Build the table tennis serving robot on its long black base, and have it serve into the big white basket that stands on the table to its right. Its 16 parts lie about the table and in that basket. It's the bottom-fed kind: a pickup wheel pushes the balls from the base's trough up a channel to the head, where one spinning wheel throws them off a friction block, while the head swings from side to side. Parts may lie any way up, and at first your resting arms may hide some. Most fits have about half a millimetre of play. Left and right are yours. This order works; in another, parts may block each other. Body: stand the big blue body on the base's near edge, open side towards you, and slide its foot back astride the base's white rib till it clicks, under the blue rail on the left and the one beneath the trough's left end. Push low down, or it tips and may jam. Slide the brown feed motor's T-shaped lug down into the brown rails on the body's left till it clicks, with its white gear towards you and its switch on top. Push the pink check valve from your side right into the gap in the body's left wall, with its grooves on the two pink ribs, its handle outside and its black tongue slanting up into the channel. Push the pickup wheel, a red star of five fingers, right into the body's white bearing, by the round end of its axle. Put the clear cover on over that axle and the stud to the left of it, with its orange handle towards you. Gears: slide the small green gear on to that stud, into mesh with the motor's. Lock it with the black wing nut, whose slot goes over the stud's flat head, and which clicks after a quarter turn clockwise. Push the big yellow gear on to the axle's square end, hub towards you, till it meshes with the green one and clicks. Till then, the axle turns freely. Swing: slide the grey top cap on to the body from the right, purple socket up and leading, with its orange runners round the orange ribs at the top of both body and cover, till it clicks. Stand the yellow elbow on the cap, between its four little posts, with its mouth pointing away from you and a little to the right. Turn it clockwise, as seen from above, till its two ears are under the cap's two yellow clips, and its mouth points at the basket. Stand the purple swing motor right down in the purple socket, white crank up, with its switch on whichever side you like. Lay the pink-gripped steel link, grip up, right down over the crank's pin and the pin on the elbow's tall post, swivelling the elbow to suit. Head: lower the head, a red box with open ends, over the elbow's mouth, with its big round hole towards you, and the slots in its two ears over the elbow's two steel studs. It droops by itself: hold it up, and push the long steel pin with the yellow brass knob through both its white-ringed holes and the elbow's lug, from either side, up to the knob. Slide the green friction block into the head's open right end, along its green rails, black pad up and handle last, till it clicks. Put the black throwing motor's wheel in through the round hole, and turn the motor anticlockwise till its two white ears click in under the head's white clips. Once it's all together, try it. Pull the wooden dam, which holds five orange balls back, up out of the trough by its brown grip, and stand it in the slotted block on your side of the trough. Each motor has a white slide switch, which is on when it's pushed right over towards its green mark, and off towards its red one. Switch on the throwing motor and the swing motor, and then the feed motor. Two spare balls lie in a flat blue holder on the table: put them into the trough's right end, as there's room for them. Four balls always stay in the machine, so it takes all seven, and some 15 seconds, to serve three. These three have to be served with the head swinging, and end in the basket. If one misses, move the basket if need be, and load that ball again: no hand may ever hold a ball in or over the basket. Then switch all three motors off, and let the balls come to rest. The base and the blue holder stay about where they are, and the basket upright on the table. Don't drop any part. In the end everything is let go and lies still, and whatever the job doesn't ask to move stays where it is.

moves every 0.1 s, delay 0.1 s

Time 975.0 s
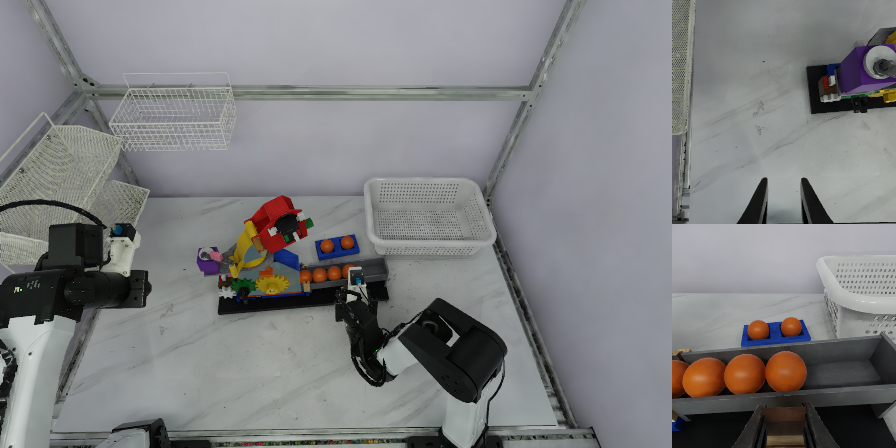C550 R509703373487522597599500513025 L406661341498587550600501502021

R500506501
R500505501
R499503500
R499503500
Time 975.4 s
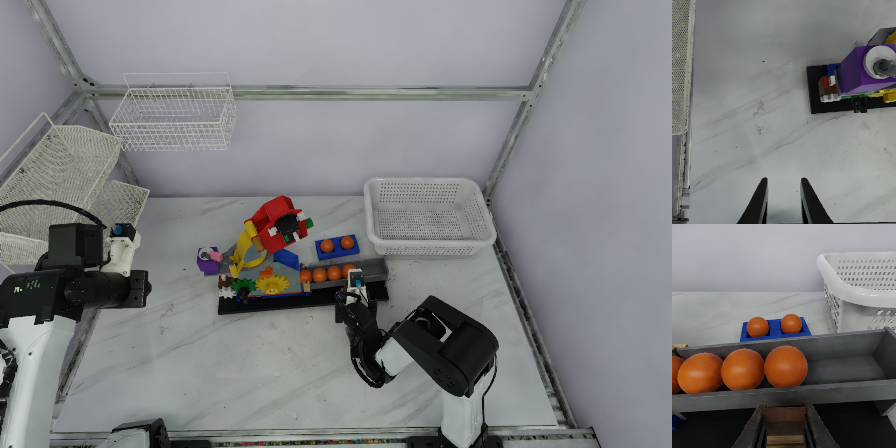C550 R508705373487521597599500513025 L406661341498587550600501502021

R499503500
R500503500
R499503500
R500503500
R500503500
R499503500
R499503500
R499503500
R500503500
R499503500
R499503500
R499502500
R500500500500500500490
R500500500500500500518
R500500500500500500518
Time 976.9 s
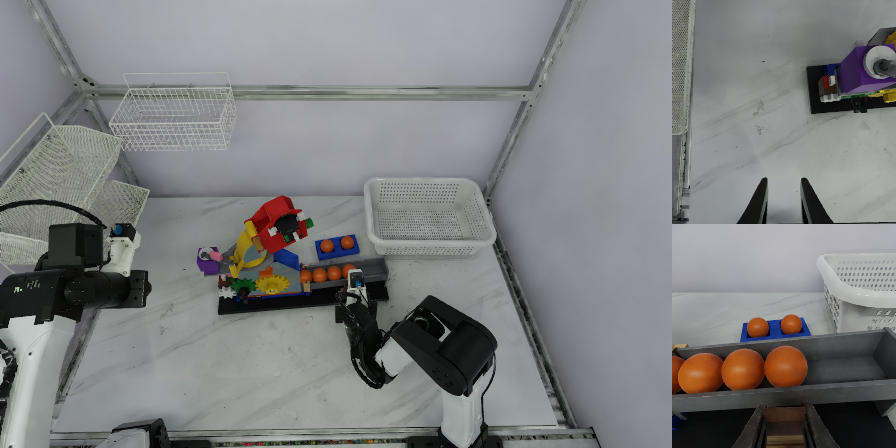C550 R508705373487521597599500513026 L406661341498587550600501502021

R500500500500500500516
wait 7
R500500494
R500502488498500500500
R502499483
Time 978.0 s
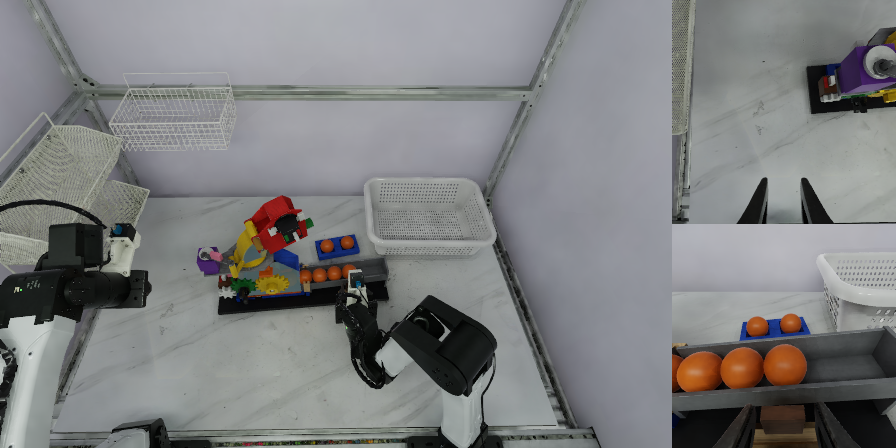C550 R509705373487521597599500513042 L406661341498587550600501502021

R502497481
R502497484
R502494487
R502493489
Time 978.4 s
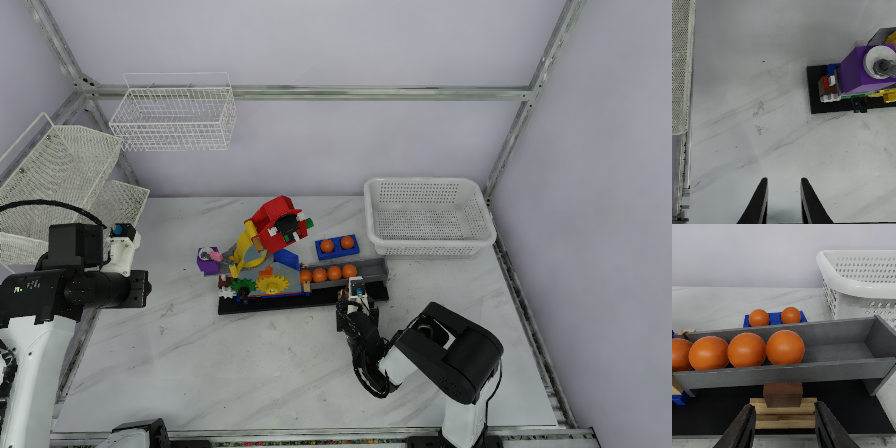C550 R509705368487522597599499514042 L406661341498587550600501502021

R502493489501501501500
R502493490
R502494490
R501490491502501503500
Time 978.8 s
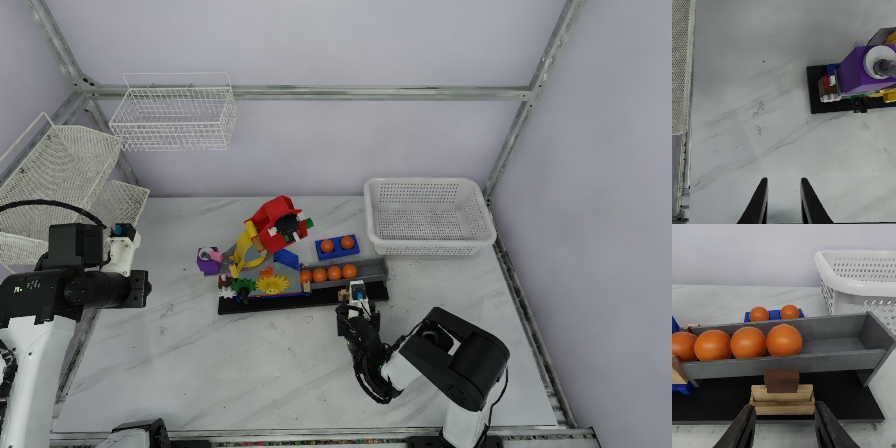C550 R510705365487522597599498513042 L406661341498587550600501502021

R500489493502501503500
R501492496
R500493498
R500494498
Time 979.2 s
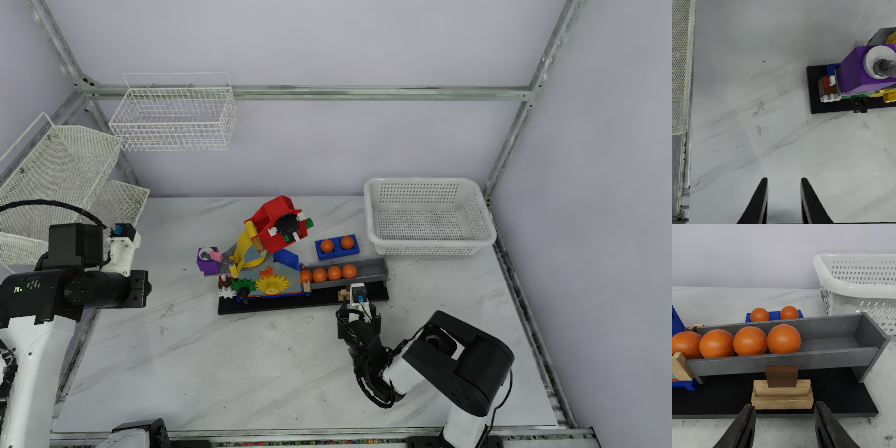C550 R510704363488521597599498513042 L406661341498587550600501502021

R500494498
R500494498
R499494499
R499494499
R499495499
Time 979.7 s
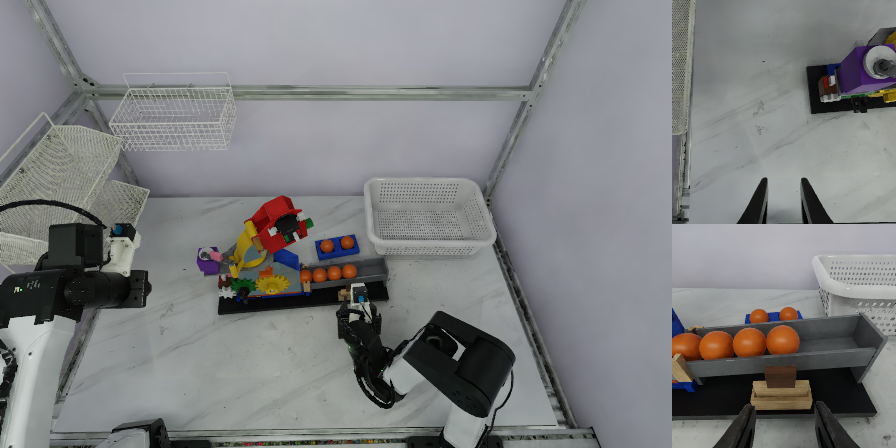C550 R510703363488521597599499513042 L406661341498587550600501502021

R499497499
R499497499
R499497499
R499497499
R500499499
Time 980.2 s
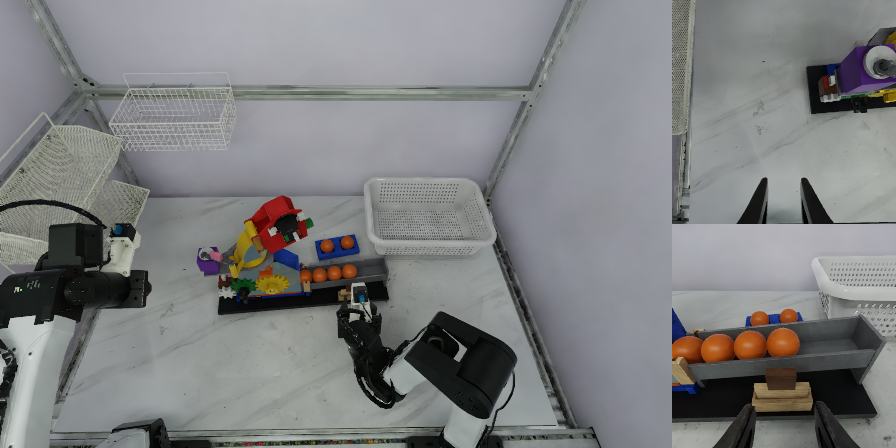C550 R510702363488520597599500513042 L406661341498587550600501502021

hold
hold
hold
R488486498499492502490
R476472497499485505490
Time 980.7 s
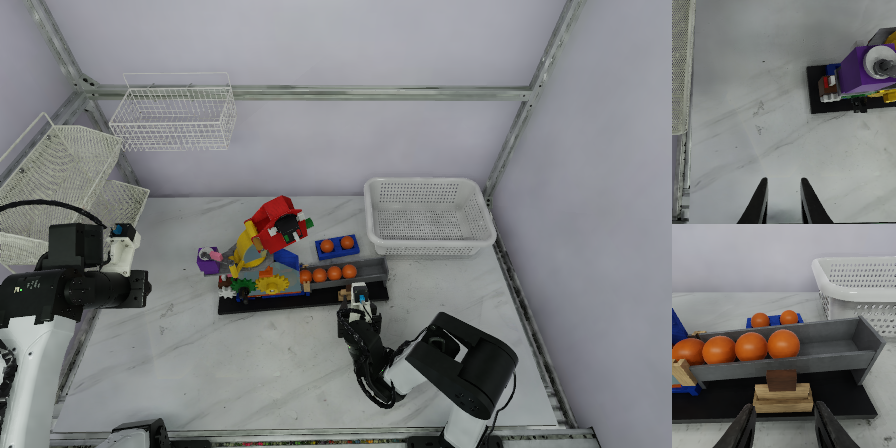C550 R510702363487520597599500513038 L406661341498587550600501502021

R466458504501478506485
R461455511502474506490
R461456515503472503484
R463454514504471501489
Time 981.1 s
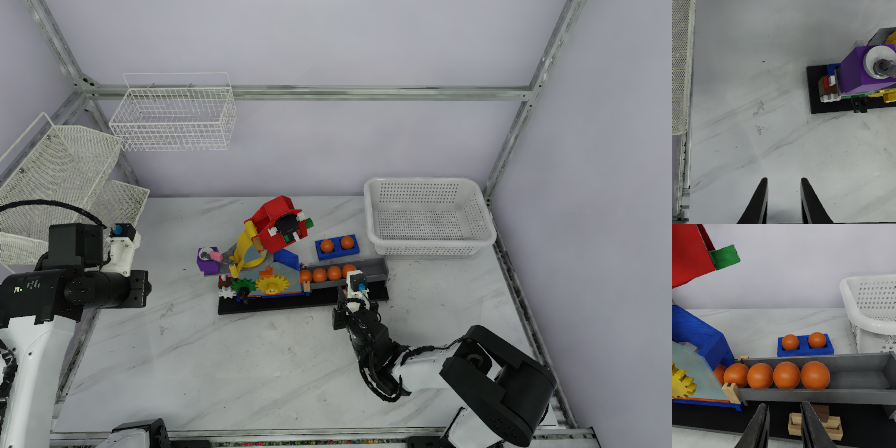C550 R502687365467515593594510532018 L406661341498587550600501502021

R465448508507470500488
R467442504509469500493
R471440498512469500492
R474439494513469499500
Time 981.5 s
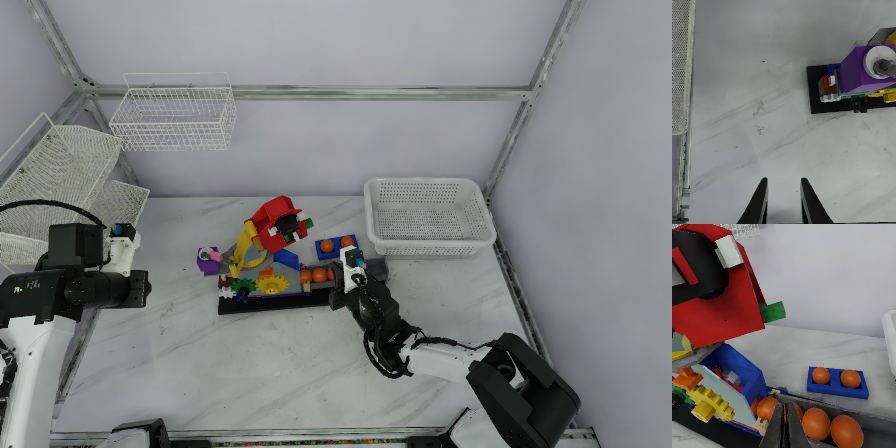C550 R495671369446507584584510554000 L406661341498587550600501502021

R468441499513471498500
R462443505514473498500
R465460506511480498500
R474485505506487497500
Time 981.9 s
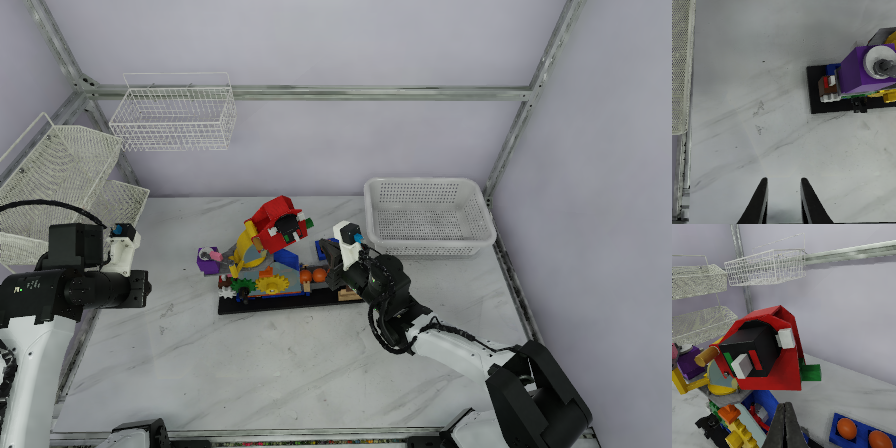C550 R487651370428494569569503572000 L406661341498587550600501502021

R483502504502492496500
R487502506501495497500
R488495508503496498500
R490491507504497499500
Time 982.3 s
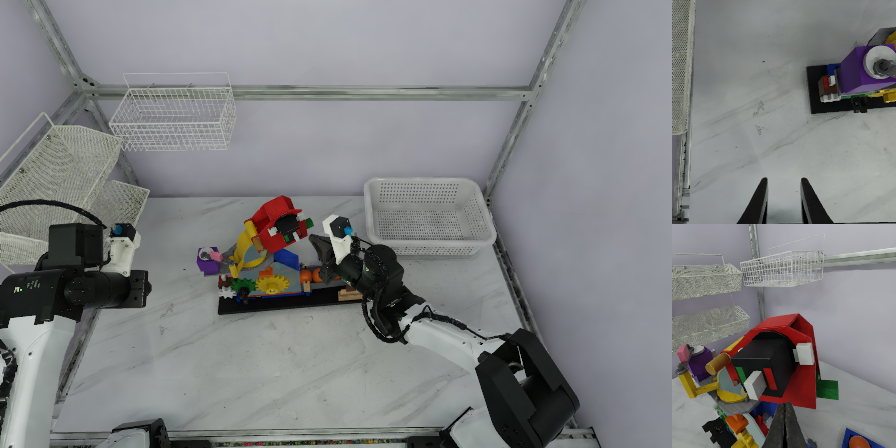C550 R484654371425498566566503575000 L406661341498587550600501502021

R492492505503497499500
R494493504503498499500
R495493503503498499500
R495494503503498499500
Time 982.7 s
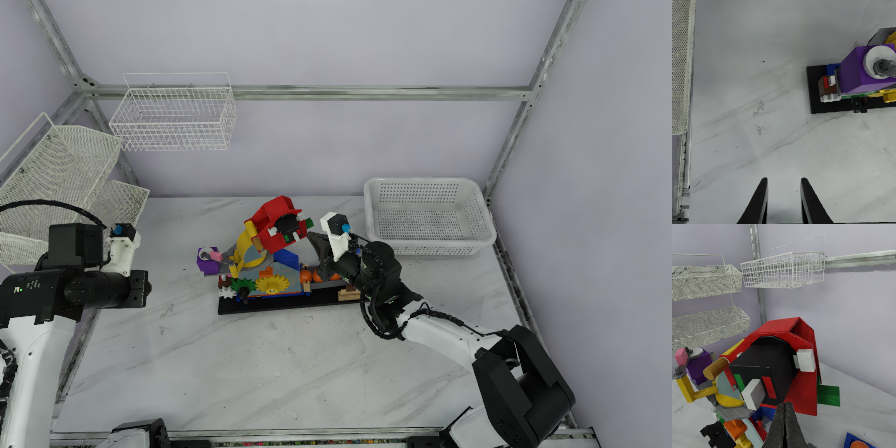C550 R483653372425497566566502575000 L406661341498587550600501502021

R495494503503498499500
R495494503503498499500
R495494503503498499500
R495494503503498499500
R496495502502498499500
R498497501
hold
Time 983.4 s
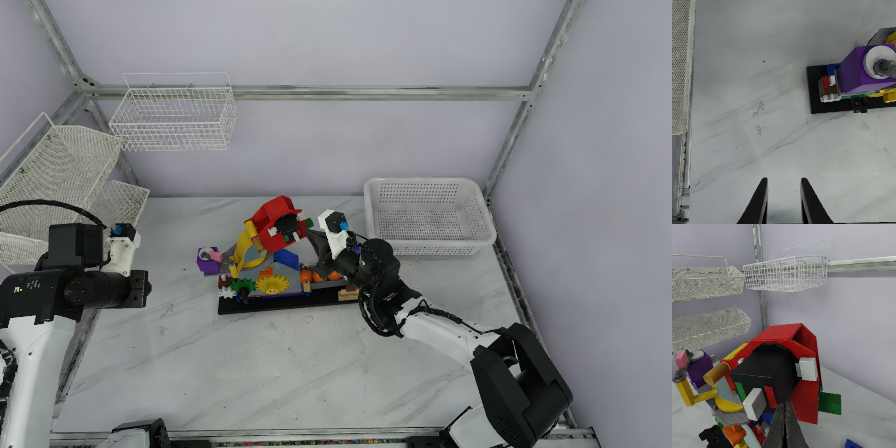C550 R482652373424496565565500576000 L406661341498587550600501502021

hold
hold
hold
hold
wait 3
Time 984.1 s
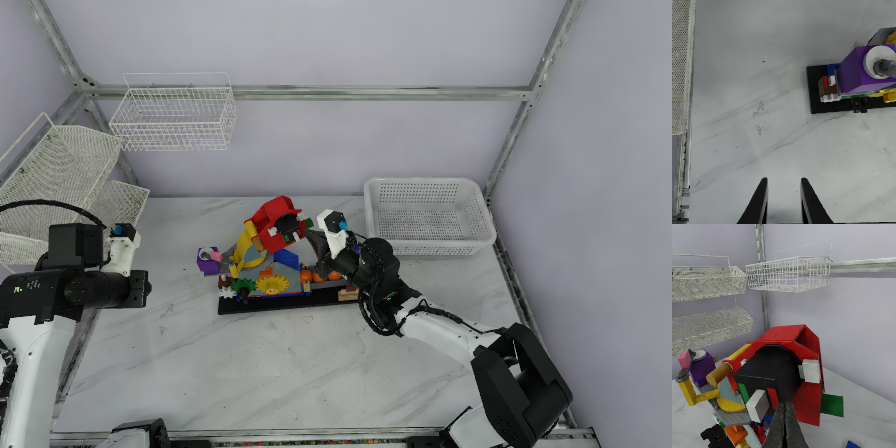C550 R481652373423497564564500577000 L406661341498587550600501502021

hold
R497502499
R494502498500499501500
R492502497
R491500495
R491497493
R492495493
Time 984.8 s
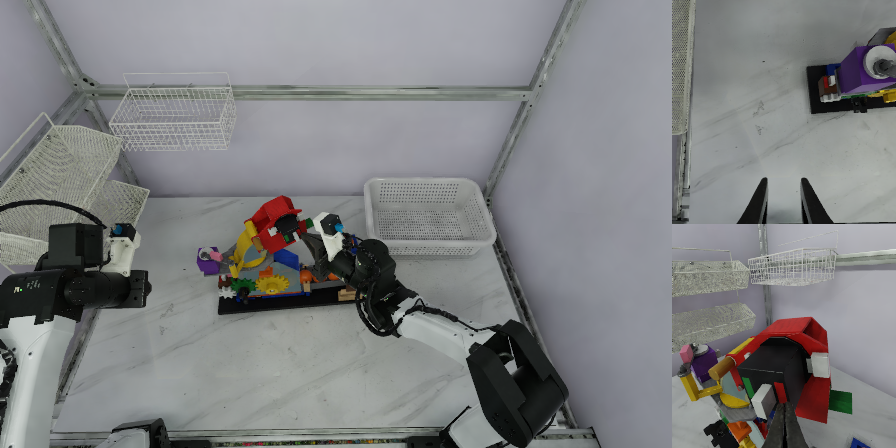C550 R479654372422499563563500578000 L406661341498587550600501502021

R493496494
R492496494
R490497492
R489497490
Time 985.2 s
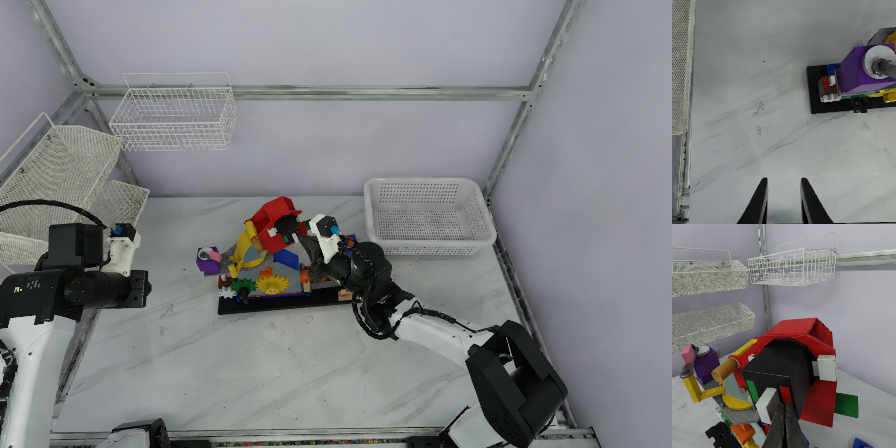C550 R478654371424499565565500576000 L406661341498587550600501502021

R490497491501498502500
R492497492501498502500
R493497493501498502500
R493497493501497502500
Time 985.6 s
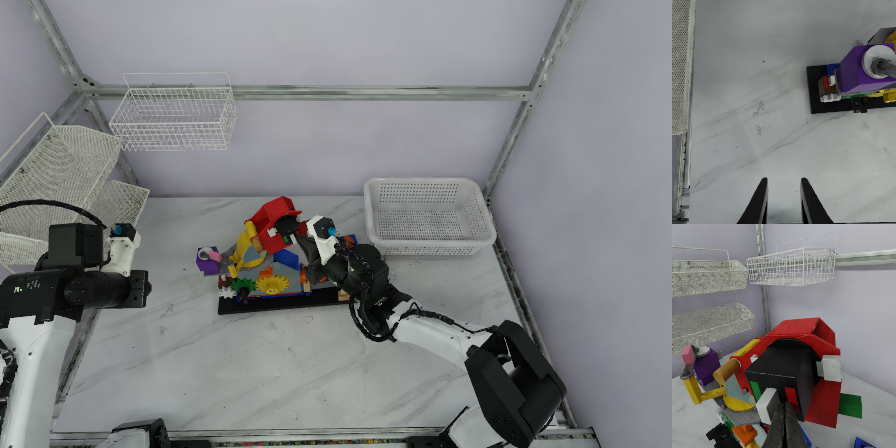C550 R477654371424499566566500576000 L406661341498587550600501502021

R493497493502497502500
R495496494502497502500
R498496495502497502500
R500495496501497502500
R501495496501497502500
R500495496501497502500
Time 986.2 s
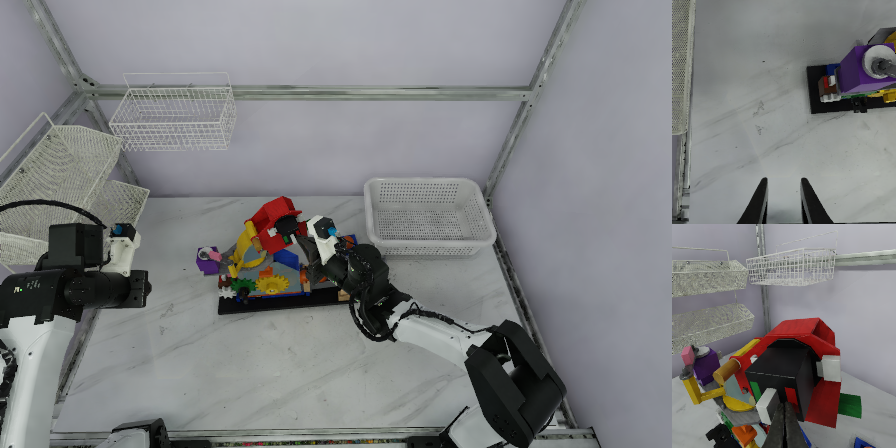C550 R477654371424498565565500576000 L406661341498587550600501502021

R500495496502498502500
R500495496502498502500
R500495496
R500495496
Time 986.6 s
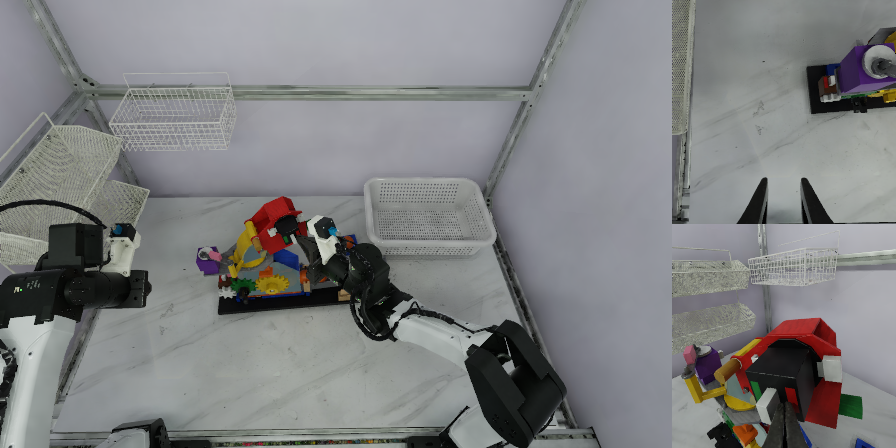C550 R477654370423498564564500577000 L406661341498587550600501502021

R500495496
R500495496
R500495497
R500497497
R500498497
R501500497
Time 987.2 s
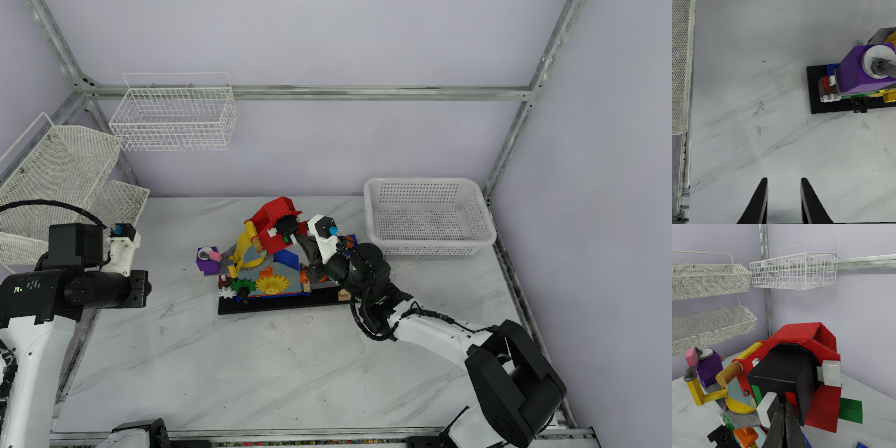C550 R477653370423497564564500577000 L406661341498587550600501502021

R500500497
R500500497
R500501497
R501501497
R500501497
R500501497
R500501497
R500501497
R498501496500500500500
R496502495499501500500
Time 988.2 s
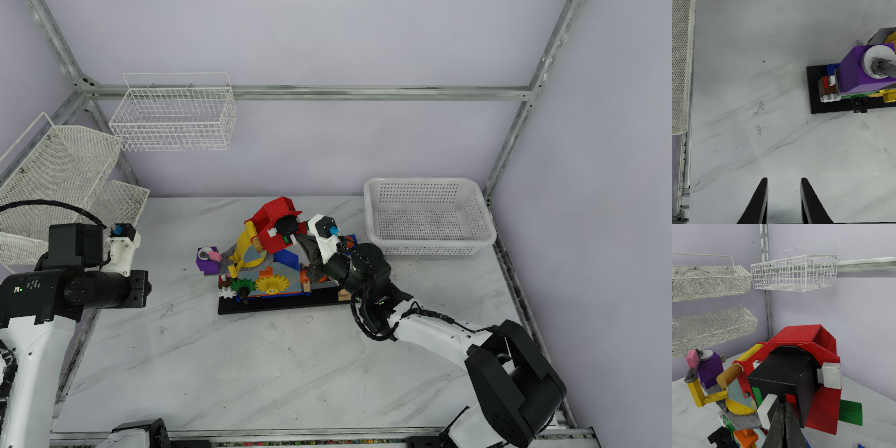C550 R477653370423496564564500577000 L406661341498587550600501502021

R494503495499502500500
R492503494499503500500
R490504493
R489504493499502500500
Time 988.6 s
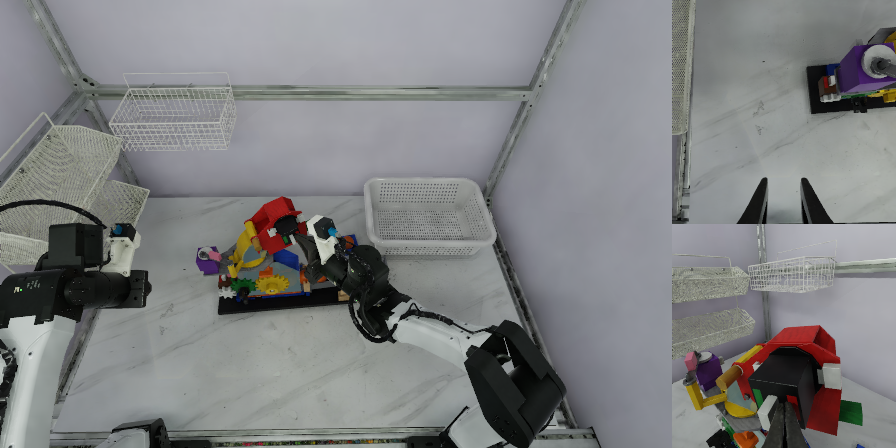C550 R476652370425495565566500576000 L406661341498587550600501502021

R493504495
R494505496
R494505496
R494506496
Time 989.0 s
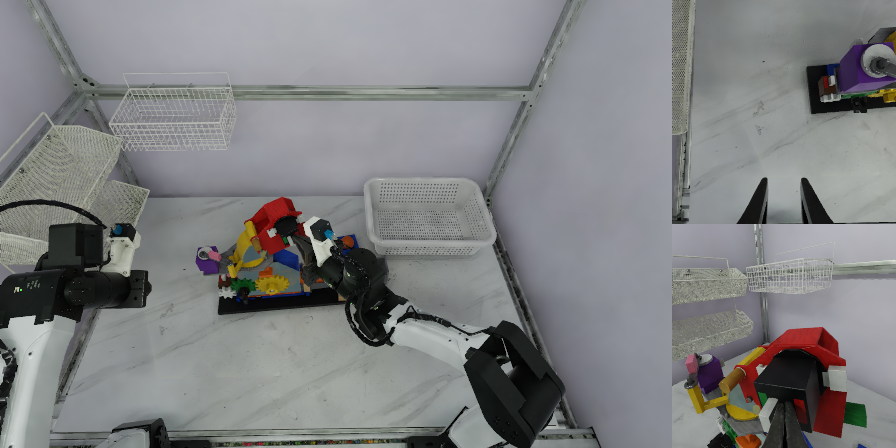C550 R475652369426495568568500574000 L406661341498587550600501502021

R497505497
R499505498
R502504499
R504504501
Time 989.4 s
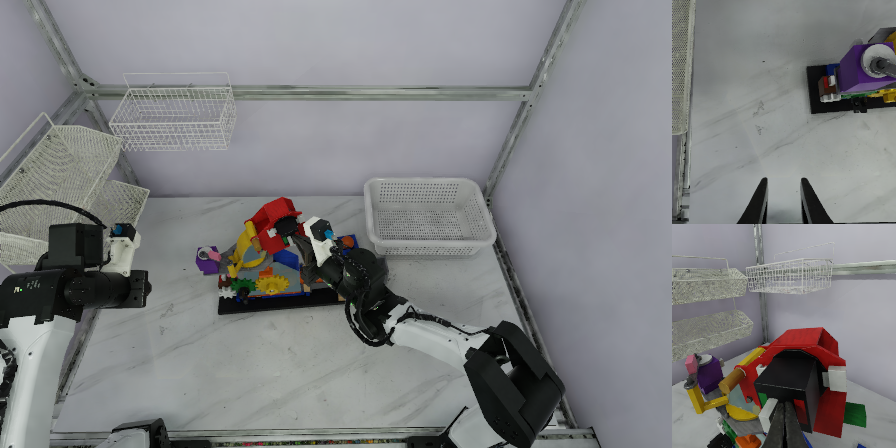C550 R475652369426495567568500574000 L406661341498587550600501502021

R506504501
R505503500
R503503499
R503502499
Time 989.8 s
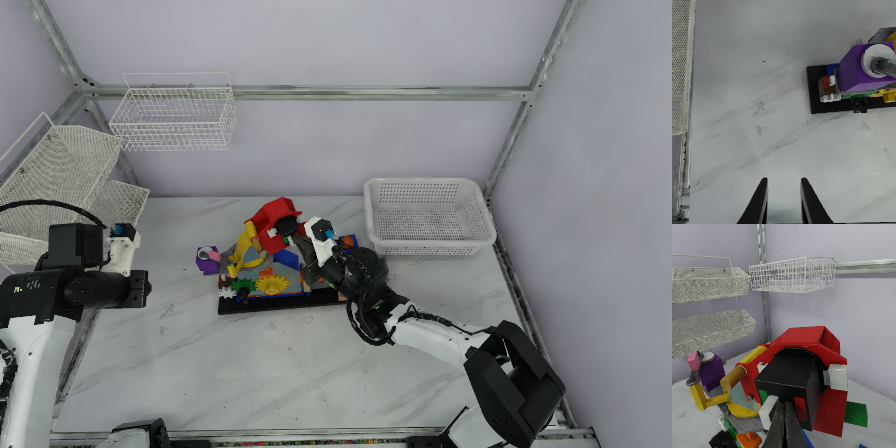C550 R476652369425495566566500575000 L406661341498587550600501502021

R503502500
R503502500
R503502500
R503502500
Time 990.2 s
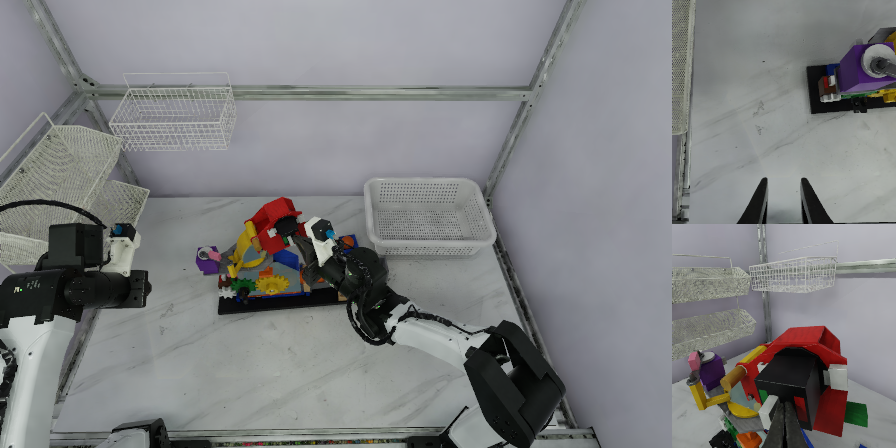C550 R476652369425495566566500575000 L406661341498587550600501502021

R503502500
R503502500
R503501500
R502500500
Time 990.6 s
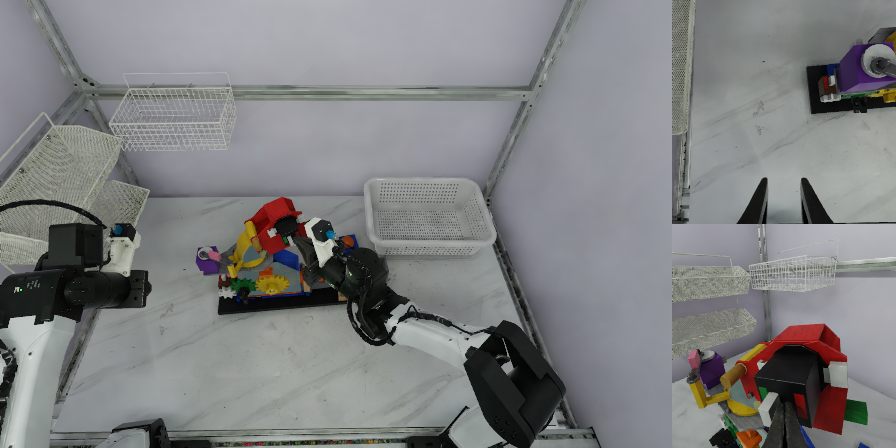C550 R476653369425495566566500575000 L406661341498587550600501502021

hold
R501501501
R501503501
R501502501
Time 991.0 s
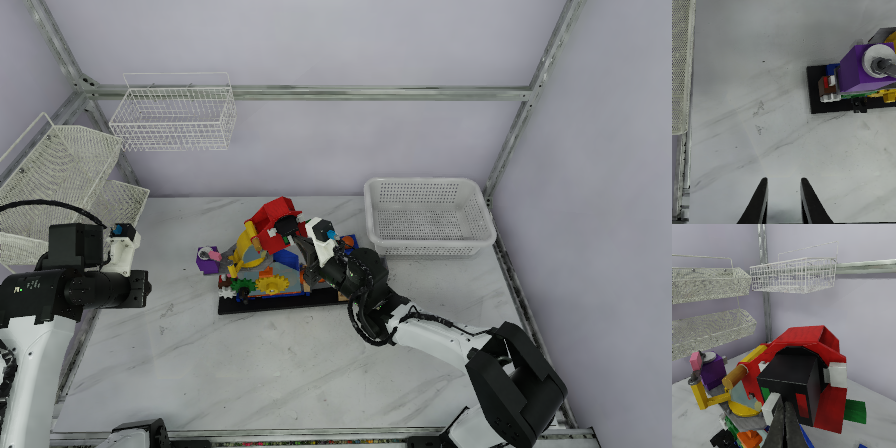C550 R476652369425495566566500575000 L406661341498587550600501502021

R501503501
R501502501
R501503501
R501502501
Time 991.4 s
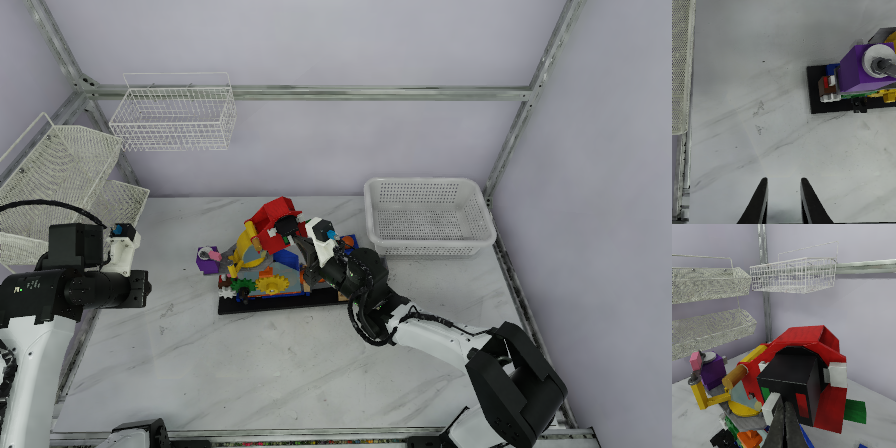C550 R476652369425495566566500575000 L406661341498587550600501502021

R501502501
R501502501
R501503501
R501503501
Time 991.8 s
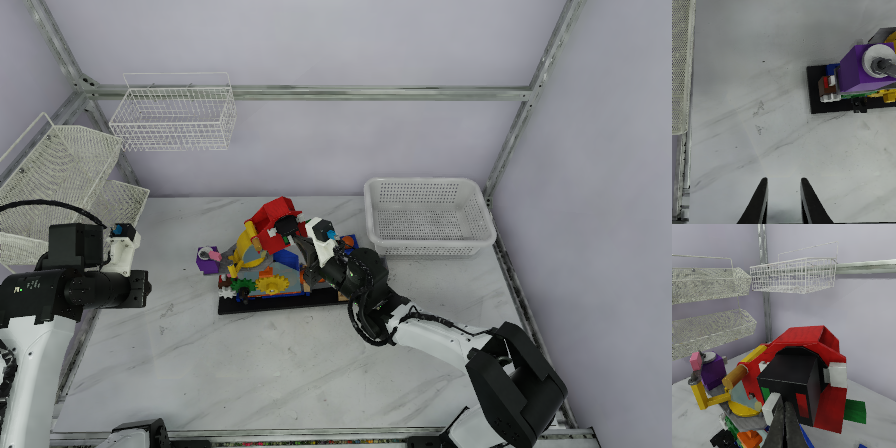C550 R476652369425495566566500575000 L406661341498587550600501502021

R505501500
R509499500500500500500
R512499496
R512500493
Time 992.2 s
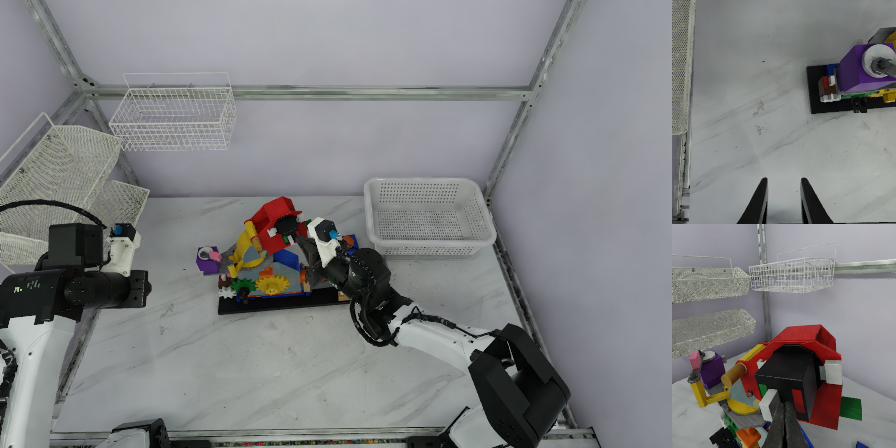C550 R479652369425495566566500575000 L406661341498587550600501502021

R510501490
R506500493
R505501496
R505502497
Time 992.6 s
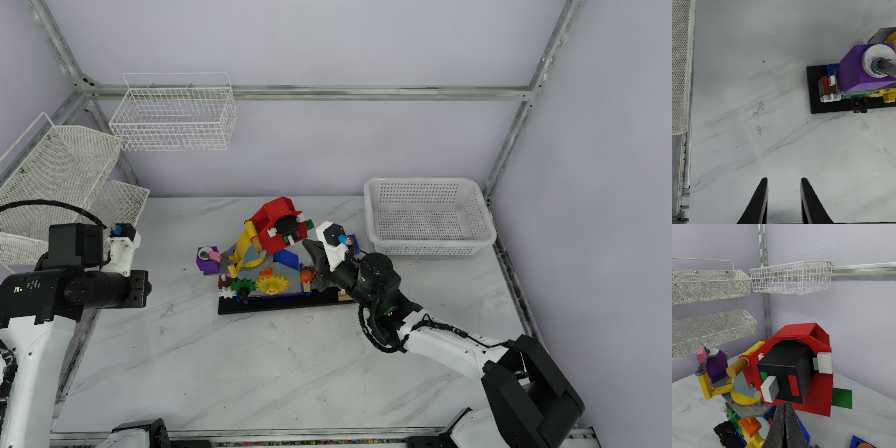C550 R481651366424494565565499576000 L406661341498587550600501502021

R506504496
R507503495
R507502495
R505503497
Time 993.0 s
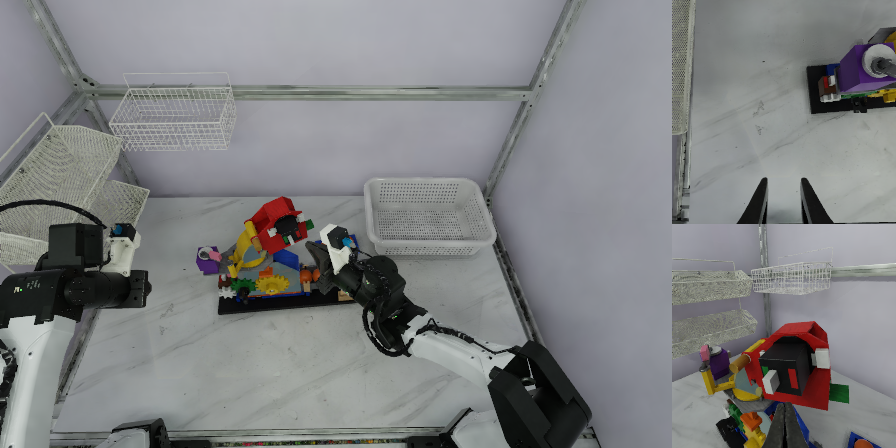C550 R483651364424494565565499576000 L406661341498587550600501502021

R502504499
R500505501
R500505501
R500505501
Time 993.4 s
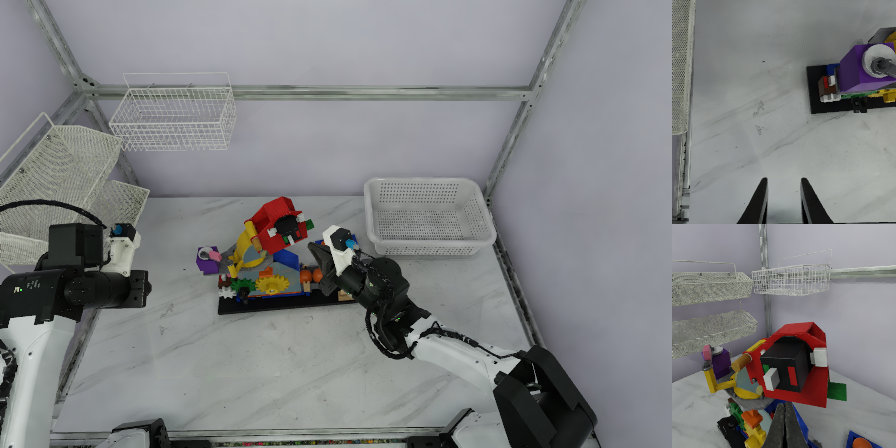C550 R484651363424493565565499576000 L406661341498587550600501502021

R500505501
R500505501
R500504501
R500504501
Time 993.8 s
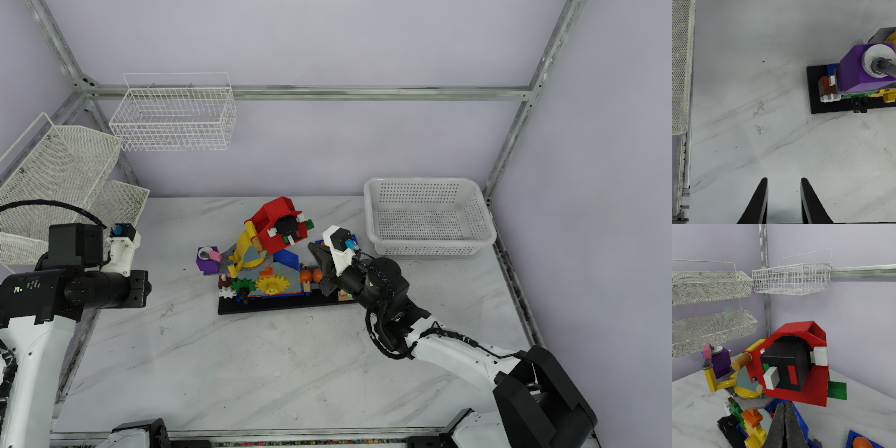C550 R484651363424494565565499576000 L406661341498587550600501502021

R500503501
R500503501
R500503501
R500503501
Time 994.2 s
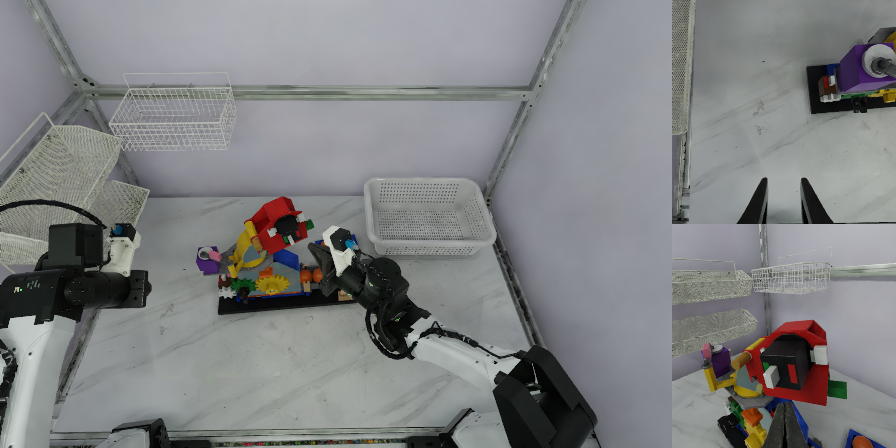C550 R484651363424494565565499576000 L406661341498587550600501502021

R500503501
R500503501
R500503501
R500503501
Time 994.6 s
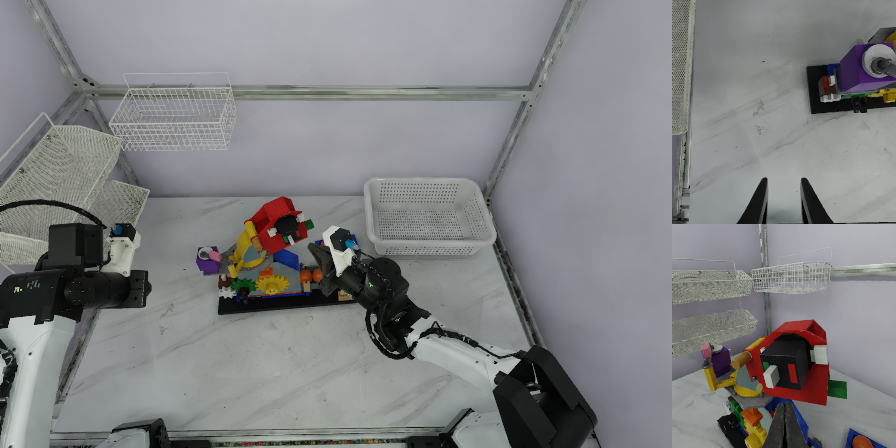C550 R484652363424494565565499576000 L406661341498587550600501502021

R500502501
hold
hold
hold
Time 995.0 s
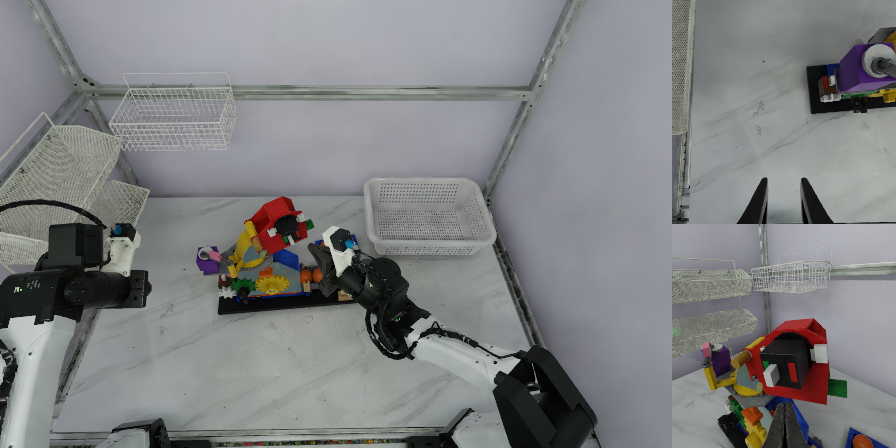C550 R484652363424494565565500576000 L406661341498587550600501502021

hold
hold
hold
hold
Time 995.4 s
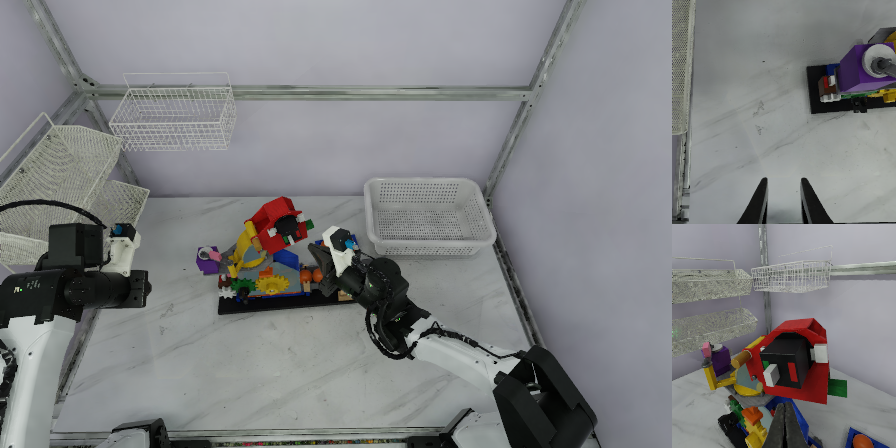C550 R484652363424495565565500576000 L406661341498587550600501502021

hold
hold
hold
hold
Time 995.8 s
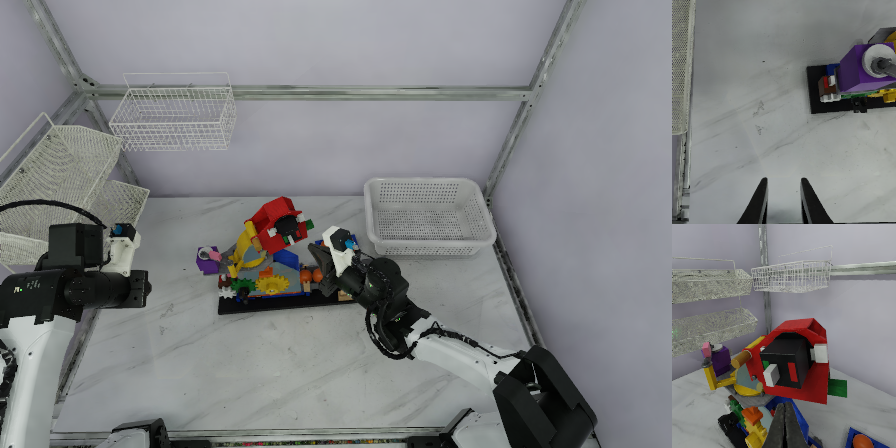C550 R484652363424495565565500576000 L406661341498587550600501502021

hold
hold
hold
hold
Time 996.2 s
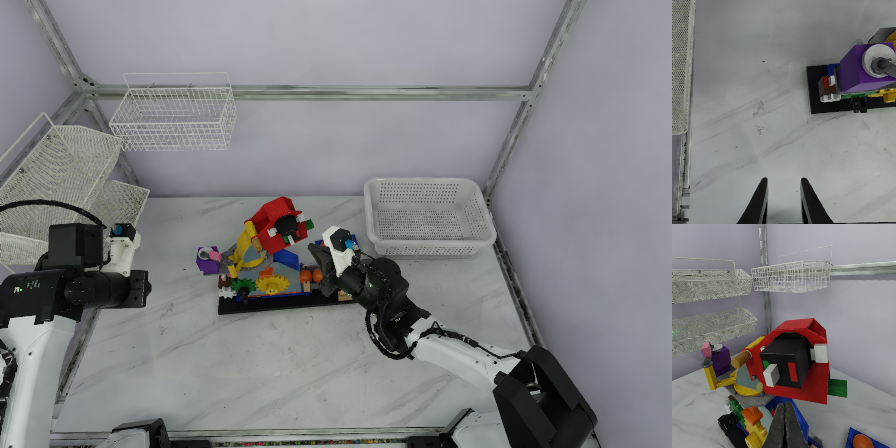C550 R484652363424495565565500576000 L406661341498587550600501502021

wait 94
R512507506494504498514
R524514512488507495508
R524513511488507495505
R524511516485509496504
R522511521483510496506
